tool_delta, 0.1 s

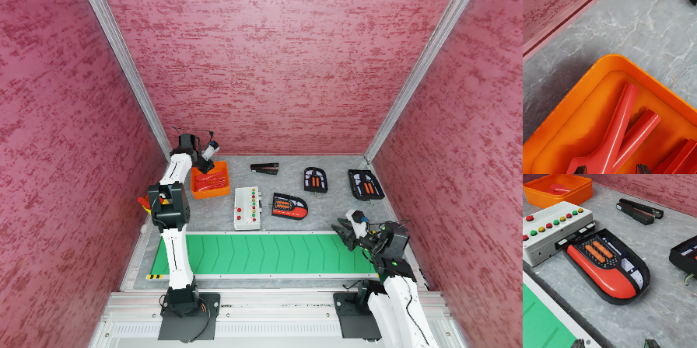R 290 719 356, -63 32 71, 75 -2 66, 34. L -242 768 690, 27 80 54, 78 14 -61, 29. Camera 892, 1 77 64, 100 -1 0

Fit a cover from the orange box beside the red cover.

R500500500500500500501 L488508543480509533499
